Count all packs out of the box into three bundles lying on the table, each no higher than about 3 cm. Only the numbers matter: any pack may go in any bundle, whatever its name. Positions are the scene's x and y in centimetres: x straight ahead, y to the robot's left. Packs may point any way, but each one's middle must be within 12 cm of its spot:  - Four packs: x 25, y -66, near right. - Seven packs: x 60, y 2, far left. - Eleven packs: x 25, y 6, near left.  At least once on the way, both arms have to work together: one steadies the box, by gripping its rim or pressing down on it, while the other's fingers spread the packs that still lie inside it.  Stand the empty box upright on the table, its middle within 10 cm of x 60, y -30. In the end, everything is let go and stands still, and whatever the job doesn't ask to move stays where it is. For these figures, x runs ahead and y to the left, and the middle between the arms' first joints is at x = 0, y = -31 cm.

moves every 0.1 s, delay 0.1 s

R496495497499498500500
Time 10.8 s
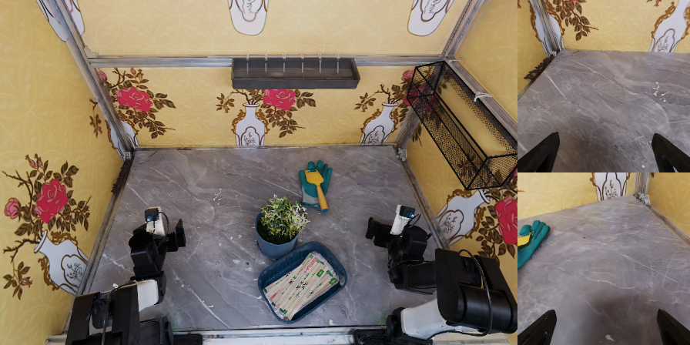C550 R605709373508540591598513485092 L428700364491532594600500509092

R491491494497496500500
R479480485494490499489
R469474478491485499489
R453476468486479499484
R443485459480476499490
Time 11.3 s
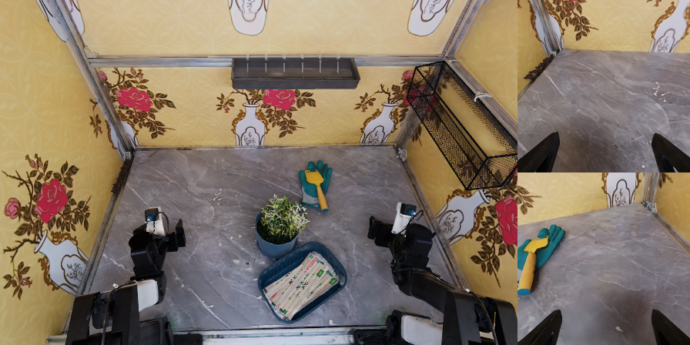C550 R600699370501539592599512494079 L428700364491532594600500509092

R441504453473473498486
R446516450469473497491
R451522450469472496487
R451522449470471496491
R454518452474472497489
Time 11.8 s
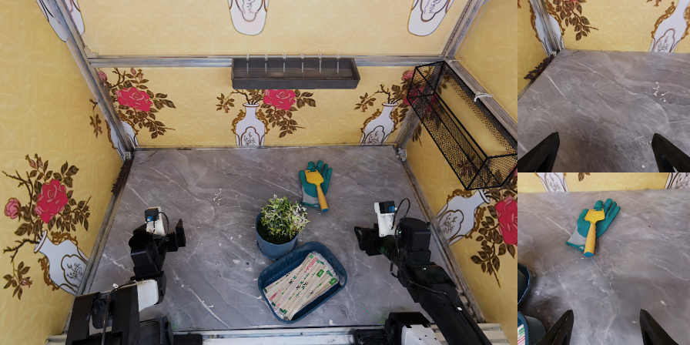C550 R578693356474558577596511525058 L428700364491532594600500509092

R457513455478474497493
R464509462483478498492
R469509467485482498495
R478506475489487499500
R483502481492490499500
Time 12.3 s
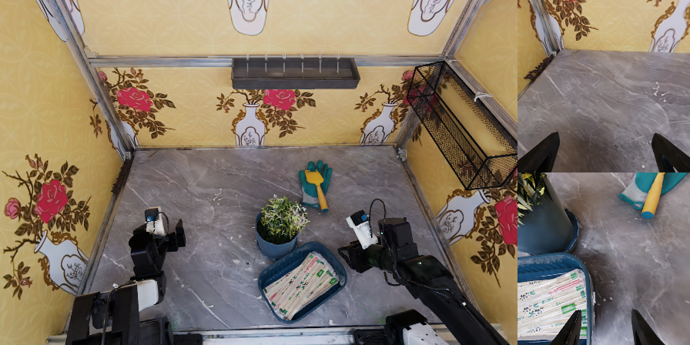C550 R563698342457574551585516549045 L428700364491532594600500509092

R490498489496494500500
R494496493498496501500
R497495496
R497494497
R498495497
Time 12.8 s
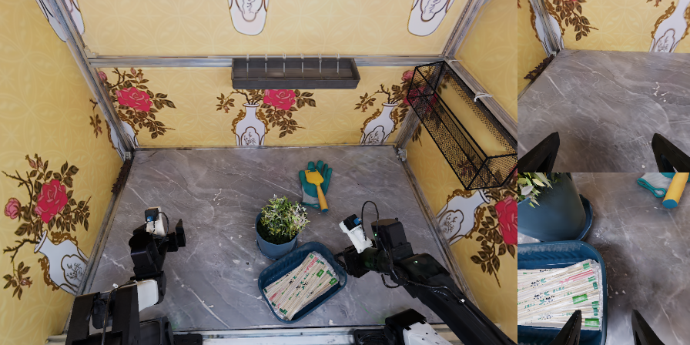C550 R560699339455577545583517554045 L428700364491532594600500509092

R498495498
R498495498
R498497499
R499498499
hold
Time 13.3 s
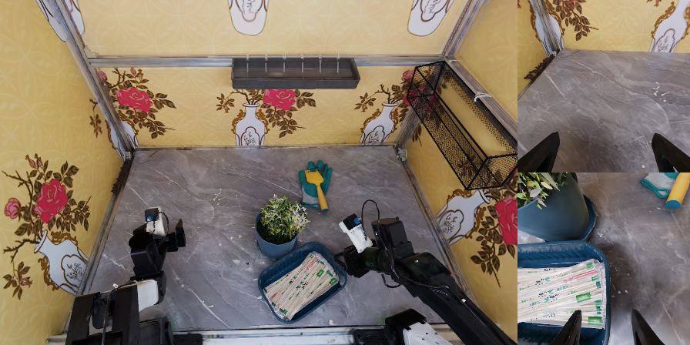C550 R560698338453577544582519554045 L428700364491532594600500509092

hold
hold
hold
R498508501500500500494
R497517502500500500494
R496525502500499500490
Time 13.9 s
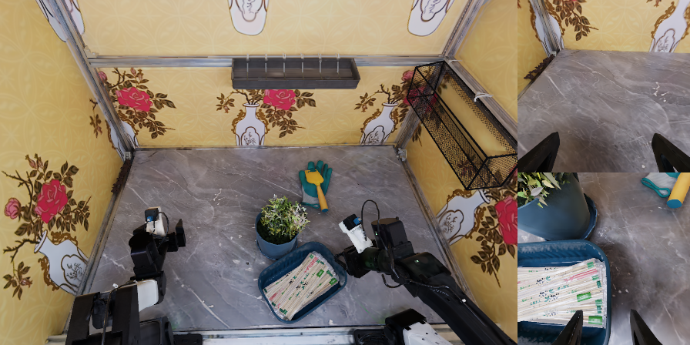C550 R559698338453577544581519555040 L428700364491532594600500509092

R496533501500500499493
R497531501500500500489
R498525503502501500492
R501515506503503501495
R501508505503503501500
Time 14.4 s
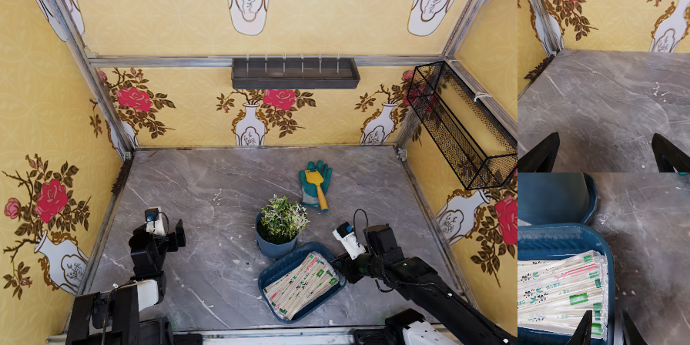C550 R558708337453579540580519557025 L428700364491532594600500509092

R501505504502503500492 L506498495498501501500
R501505503501503500492 L513495490495502501500
R502506502500502499489 L527489479490505502500
R502507502500502499493 L538487469484507504500
R502507501499502499494 L549489459477508505500
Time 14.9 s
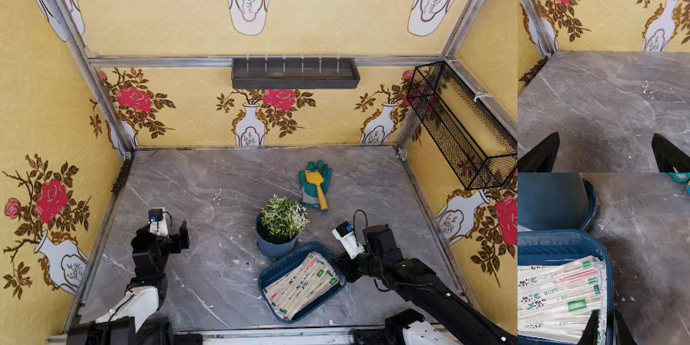C550 R557709338452577543580519557012 L434695361496533594600501504092

R502506500 L553496450469508506500
R502506500499502500492 L552509442463506508500
R502505499499501499494 L546516437460504511500
R503499500 L541518435461502513493
R504492500 L537513437464500514493
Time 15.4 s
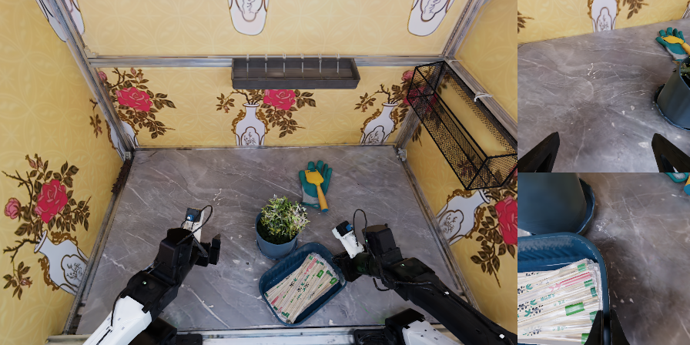C550 R558709339452577543581519556006 L462684347516552584598503480092

R509484505499498499500 L537508440467499515492
R512477508499494499496 L537504442470499514500
R519478516500485500496 L540500447472501513493
R518480520502475503496 L543498450472502512495
R513485518502470505496 L550499456471504510493
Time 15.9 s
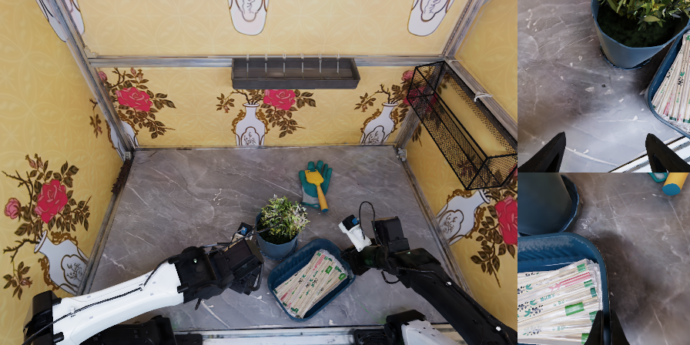C550 R564707342456580541582516555005 L489686324516585551592506462079

R506486514503467507496 L557501459471505509500
R498489507505471507496 L562508468479500507500
R496493503505476507496 L566512475486496505500
R494501498503484507496 L567517489493492504500
R494508497502489506496 L568519504496489503500
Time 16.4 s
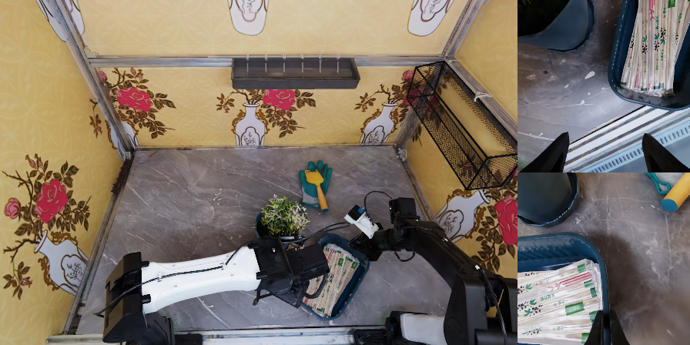C550 R571708350446580527563517576005 L520688312511597523589501455073

R495511497501493504496 L565521515498488502500
R496514496501495503496 L562523518499488503500
R498512495499497501496 L545531514499491503500
R499512494 L530540510499493504500
R500512493497498500496 L508546504499495505500
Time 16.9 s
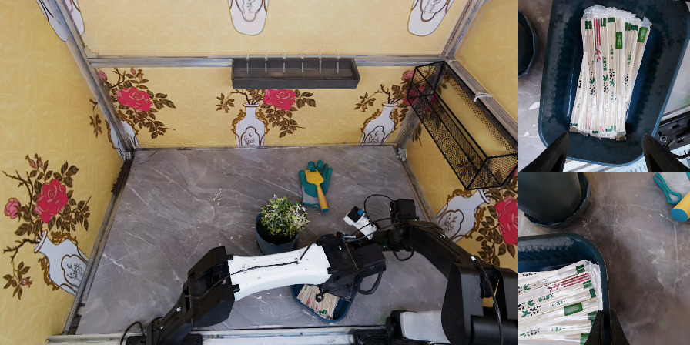C550 R570709351441576527558517580006 L549698318510597522593499464073

R501512493497499500496 L502545502500496503500
R501512493496499499496 L500537501501497501500
R501512492496499499496 L499531501
R502512492496499499496 L501519503
R502512492496499499496 L500513503
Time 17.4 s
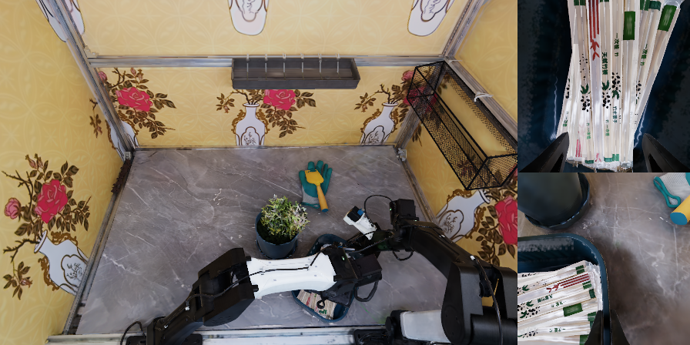C550 R570709351440575527557517580005 L550711318507597521594500467073

R502512492495499499496 L498511502500498503500
R502512491495499498496 L495511501500499504500
R502512491495500498496 L494511500500499505500
R503511491495500498496 L494509500500499504500
R503512491495500498496 L495505501500499503500
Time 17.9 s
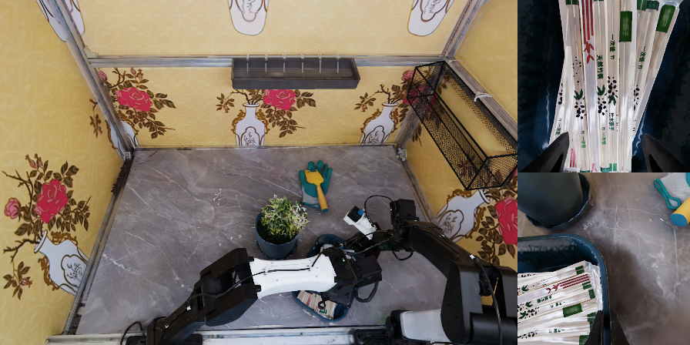C550 R570709352439574527556517581005 L551714318508597521594500467073

R503512491495500498496 L496501501
R502511491495500498496 L497500501
R502511491495500498496 L497500500
R503511491495500498496 L498500501
R503511491495500498496
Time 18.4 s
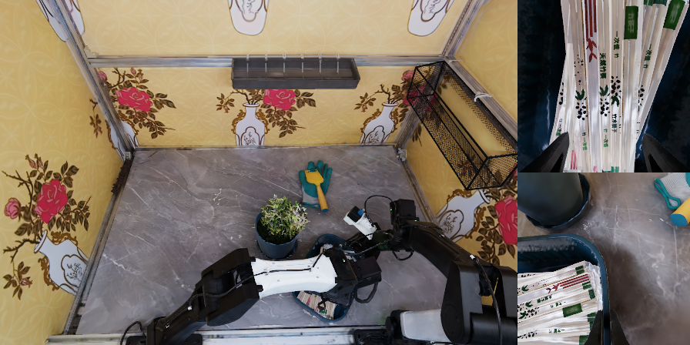C550 R570709352439574527556517581005 L550714318506597521595501468073

R503511491495500498496
R502511491495500498496
R502511491495500498496
R503511491495500498496
R503511491495500498496 L500501501
R503511491495500498496 L501501501500499498500
R502511491495500498496 L501501502499499497500
R502511491495500498496 L501502502499499497500
R503511491495500498496 L503498502499500496500
R503511491495500498496 L505496502499500495500
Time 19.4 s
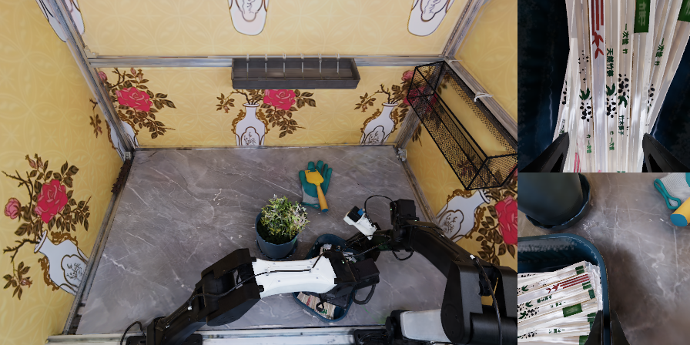C550 R569709352439574527556517581005 L549716318504598521595503468073

R503511491495500498496 L505499502499500495500
R502511491495500498496 L504502502499500496500
R502511491495500498496 L505503502499500496500
R503511491495500498496 L504505501499500496500
R503512491494501498496 L503504501499500497500
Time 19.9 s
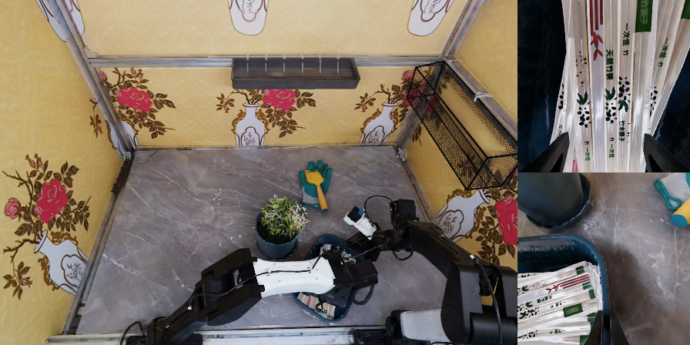C550 R569709352439574527556516581005 L549718318506597522595501468073

R503512491494501498496 L503503501499500497500
R503512491494501498496 L502502500
R504512491494501498496 L502502501
R504512491494501498496 L501502500
R503512491494501497496 L502502500
R503512491494501497496 L502502500
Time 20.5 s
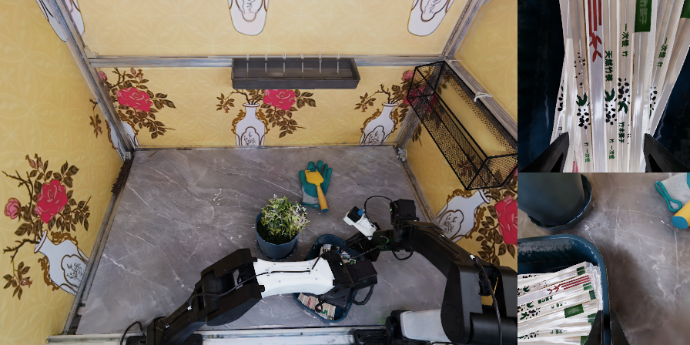C550 R569709352438574527555516582005 L549719319507597522595501468073

R503512491494501497496 L501502500
R504511491494501498496
R504511491494502498496
R503511491494501498496
R503512491494501498496
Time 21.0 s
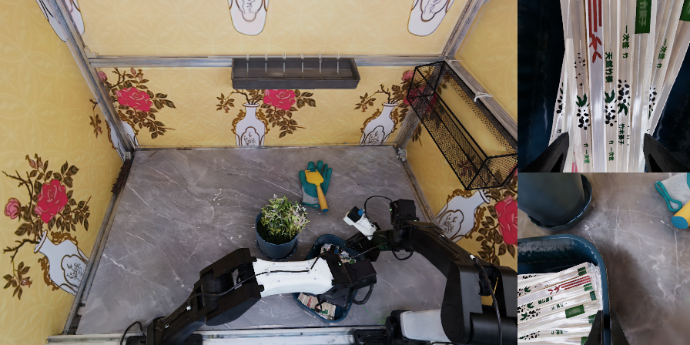C550 R569709352438574527555516582005 L550719319509597522595499468073

R503512491494501498496
R504512491494501498496 L500501499498500500489
R503512491494501497496 L500501499498500500489
R503512491494501497496 L500501499498500500484
R503512491494501497496 L501501498499501500490
R504512491494502498496 L501501499499501500485
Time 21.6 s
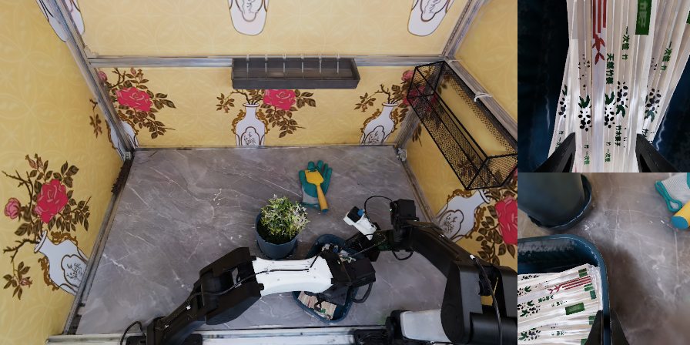C550 R569709352438574527555516582005 L549719320508597522595499469055

R504511491494502498496 L502500498499501500490
R504511491494501498496 L502500498499501500483
R503512491494501498496 L502500499499501500484
R503512491494501498496 L504489499500501497470
R503512491494501498496 L506478500501501495471
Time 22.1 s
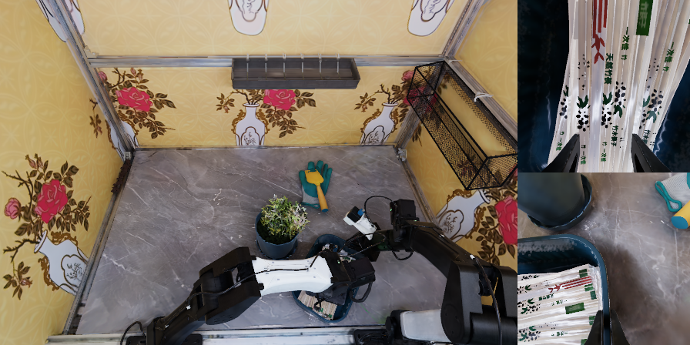C550 R569709352438574527555516582005 L549719320508597522595499469049

R503512491494501498496 L507466501502501492471
R503512491494501497496 L509455501503501489490
R504512491494501497496 L507449500502501492490
R504512491493502497496 L504447501503500497490
R504512491494502498496 L501450500502500502490
